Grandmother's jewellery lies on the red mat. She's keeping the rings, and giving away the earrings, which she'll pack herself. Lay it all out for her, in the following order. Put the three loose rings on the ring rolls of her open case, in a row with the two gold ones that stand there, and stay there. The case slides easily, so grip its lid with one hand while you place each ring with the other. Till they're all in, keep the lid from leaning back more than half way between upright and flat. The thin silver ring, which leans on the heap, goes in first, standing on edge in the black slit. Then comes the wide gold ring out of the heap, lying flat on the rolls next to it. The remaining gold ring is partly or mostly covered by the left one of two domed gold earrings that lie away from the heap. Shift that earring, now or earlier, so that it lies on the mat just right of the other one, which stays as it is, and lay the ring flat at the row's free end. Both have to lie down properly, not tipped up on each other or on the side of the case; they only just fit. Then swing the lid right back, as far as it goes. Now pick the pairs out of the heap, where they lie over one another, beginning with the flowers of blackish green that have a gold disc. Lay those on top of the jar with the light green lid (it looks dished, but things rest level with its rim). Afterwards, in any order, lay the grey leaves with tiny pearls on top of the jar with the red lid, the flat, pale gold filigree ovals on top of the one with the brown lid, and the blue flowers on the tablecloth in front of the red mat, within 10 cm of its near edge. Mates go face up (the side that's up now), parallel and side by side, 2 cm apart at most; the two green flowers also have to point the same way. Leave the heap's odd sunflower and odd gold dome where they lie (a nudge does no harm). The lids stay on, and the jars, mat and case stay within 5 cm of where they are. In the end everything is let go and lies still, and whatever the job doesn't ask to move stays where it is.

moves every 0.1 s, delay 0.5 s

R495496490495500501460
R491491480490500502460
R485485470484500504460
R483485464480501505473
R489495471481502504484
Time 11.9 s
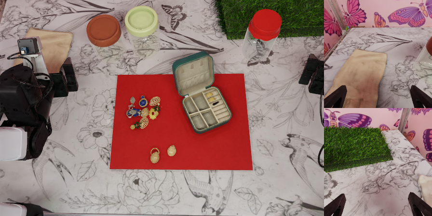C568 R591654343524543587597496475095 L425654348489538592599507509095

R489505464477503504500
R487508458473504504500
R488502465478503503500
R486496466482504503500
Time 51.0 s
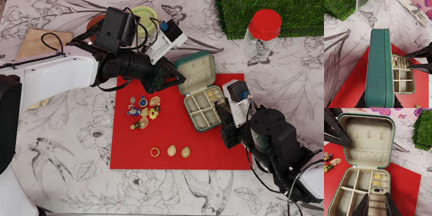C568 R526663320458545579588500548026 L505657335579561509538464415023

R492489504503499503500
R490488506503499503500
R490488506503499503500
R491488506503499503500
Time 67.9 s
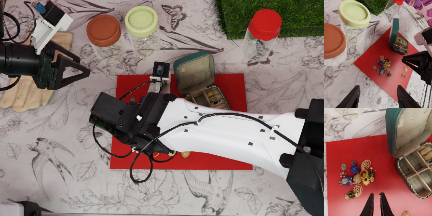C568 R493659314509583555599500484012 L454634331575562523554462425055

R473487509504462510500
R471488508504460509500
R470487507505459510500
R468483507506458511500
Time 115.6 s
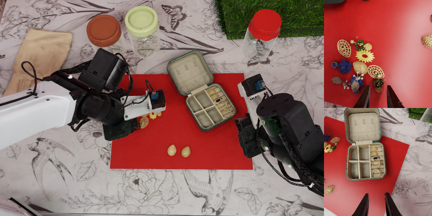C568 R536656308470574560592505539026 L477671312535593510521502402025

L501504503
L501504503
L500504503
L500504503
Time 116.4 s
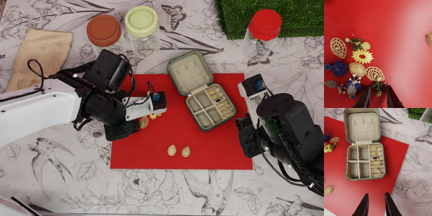C568 R536656308471574560592504539026 L477673312533594507521500402025

hold
L499502499
L499502499
L499502499
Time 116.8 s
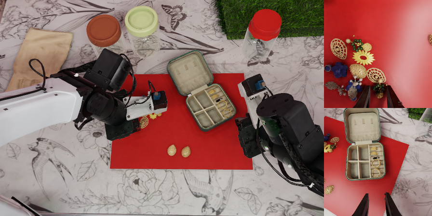C568 R536656308471574560592504539026 L477674312533594508521501402025

L499503499
L499503499499500501495
L499502499499500501495
L499503499499500501495
L499502498499500501495
L498502497499500501495
L498503497499500501495
L498503497499500501495
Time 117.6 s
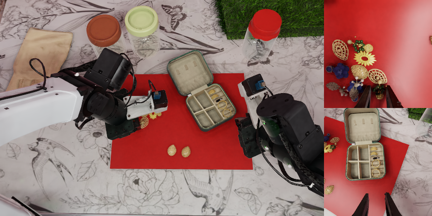C568 R536656308471574560592504539026 L477674313533594508521501402022

L498503497499500501495
L499494498502500499508
L500485500505500498500
L498484494505500497500
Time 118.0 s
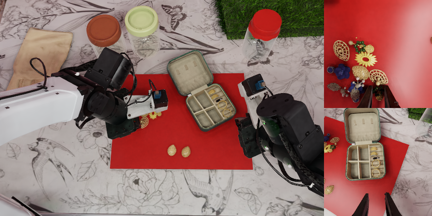C568 R536656308471574560592504539026 L477674313533594508521501402018

L496483490505500497500
L497485490504501497500
L500483494504501496500
L501482496505501496500
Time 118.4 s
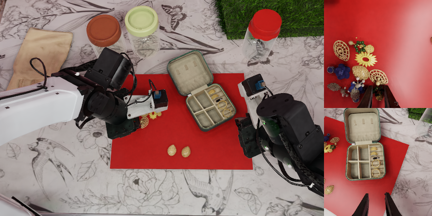C568 R536656308471574560592504539026 L477674313533594508521501402018

L502484496504501496500
L502487496503500497500
L503490499502500498500
L504491502
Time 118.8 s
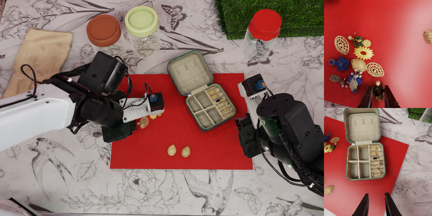C568 R536656308471574560592504539026 L475671311534593512521504402018

L505491504502500497500
L505491504501500497500
L505491504501500497500
L506491503501501497500
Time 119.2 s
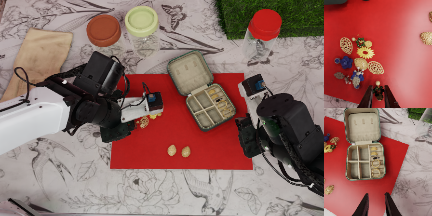C568 R536656308471574560592504539026 L475669311535593514521507403018

L506491502501501497500
L505491501501501497500
L505492501
L504494499
L503495499
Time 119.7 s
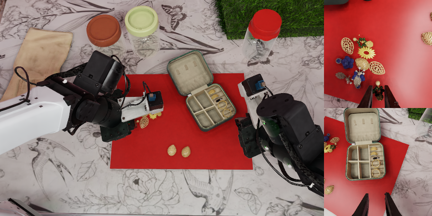C568 R536656308471574560592504539026 L475669312535593514521507403018

L502495499
L501496500
L501496501
hold
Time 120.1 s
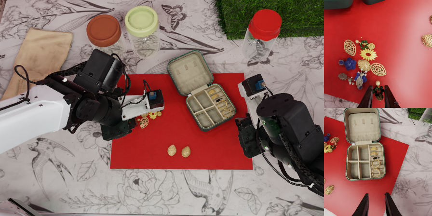C568 R536656308471574560592504539026 L476668312536592515521507403018

hold
hold
hold
L496490509499495502500
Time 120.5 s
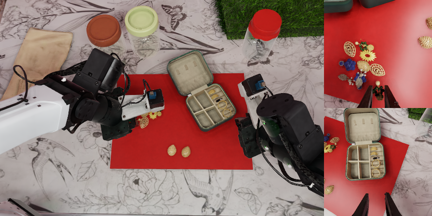C568 R536656308471574560592504539026 L477667312538592515521507402018

L493479518498490504500
L493464531498485504500
L490458537496481504500
L488459537493478505500
L487465535490477506500
L487469532489477506500
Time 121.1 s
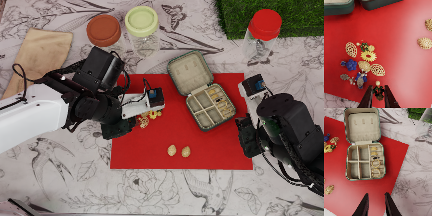C568 R536656308471574560592504539026 L477665313538591515522507403018

L486469532489477506500
L486477534489476505500
L486486537489476505500
L486507541488475505500
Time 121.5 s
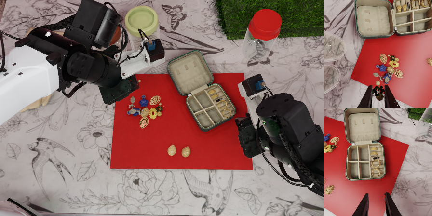C568 R536656308471574560592504539026 L479643330536590525539510409018

L487521545488474505500
L488530545489475505500
L489531545490476505500
L490530533492482505500
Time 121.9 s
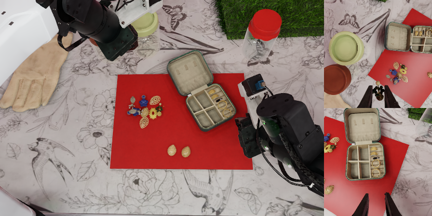C568 R536656308471574560592504539026 L480629343532590529555507417018

L490530523493487505500
L492528511494492503500
L497525510496495501500
L498521508497496501500
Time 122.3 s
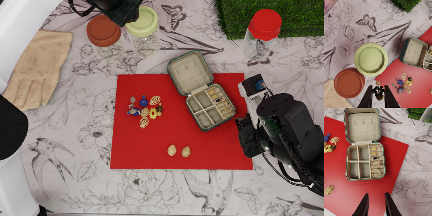C568 R536656308471574560592504539026 L480629359525592529572503431018

L498519507497497501500
L498518507498498501500
L498517507498498501500
L497517506498498501500
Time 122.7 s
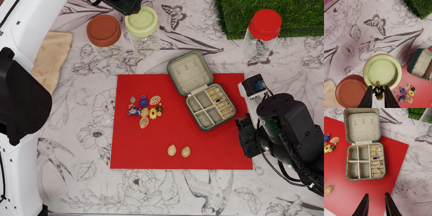C568 R536656308471574560592504539026 L480633366521594528579501439018

L497517506498498501500
L497515506498498501500
L498512503
L499506501
